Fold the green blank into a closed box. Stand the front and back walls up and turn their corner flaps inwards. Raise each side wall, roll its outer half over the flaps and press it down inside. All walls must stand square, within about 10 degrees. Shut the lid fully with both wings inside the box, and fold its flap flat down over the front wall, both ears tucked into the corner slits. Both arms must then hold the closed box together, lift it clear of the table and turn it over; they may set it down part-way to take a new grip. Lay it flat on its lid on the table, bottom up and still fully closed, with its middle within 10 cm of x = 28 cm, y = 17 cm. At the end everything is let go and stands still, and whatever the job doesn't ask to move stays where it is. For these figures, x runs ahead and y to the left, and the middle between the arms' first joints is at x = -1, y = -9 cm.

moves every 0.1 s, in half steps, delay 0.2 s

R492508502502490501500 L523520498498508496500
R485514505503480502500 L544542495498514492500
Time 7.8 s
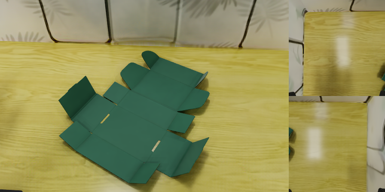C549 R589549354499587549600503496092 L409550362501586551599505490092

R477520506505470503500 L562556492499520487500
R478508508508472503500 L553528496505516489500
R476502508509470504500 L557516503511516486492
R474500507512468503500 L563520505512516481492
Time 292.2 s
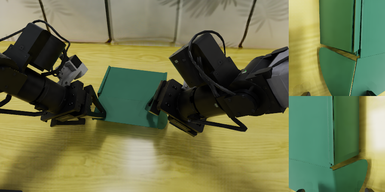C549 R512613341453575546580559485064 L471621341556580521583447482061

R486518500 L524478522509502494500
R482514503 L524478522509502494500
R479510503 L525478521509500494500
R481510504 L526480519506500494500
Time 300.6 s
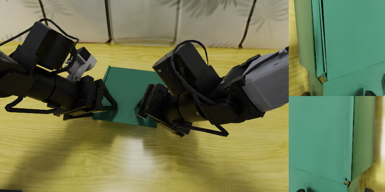C549 R505616343454573551580559489064 L477618345559575530581447475061

L474474495531484518500
L468490491533478523493
L462504485533474526493
L455516478535472530492
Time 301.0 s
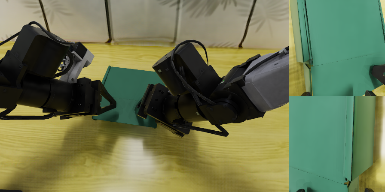C549 R505616343454573551580559489064 L477611342557569545582455465059

L451512483538468529495
L450506489542466527493
L448504493543462525495
L448516500545462526494
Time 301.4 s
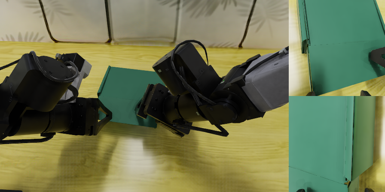C549 R505616343454573551580559489064 L476612335548564561588471462048

L452528505548462526500
L453538510548462526494
L462532511547464519495
L472508513541470507500
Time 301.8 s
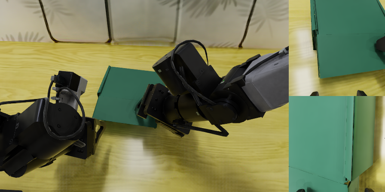C549 R505616343454573551580558489064 L472616331533555576593492465041

L481496521535474497500
L487494525528478497500
L489502524526482500500
L491504521522486502500
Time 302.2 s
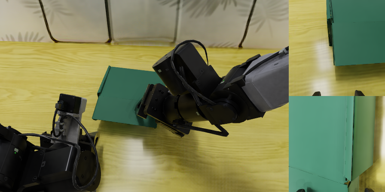C549 R505616343454573551580558489064 L469620332523545586596501474038

L493504519521488504500
L494504517520490506500
L492506516518490505500
L493502515516492505500
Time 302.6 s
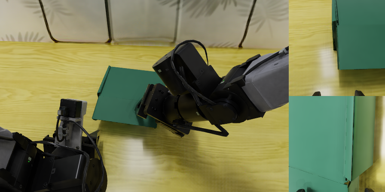C549 R505616343454573551580558489064 L469622333520539590597503477038

L492496512513494506500
L491494511510494506500
L487498509509494508500
L485498509510494511500
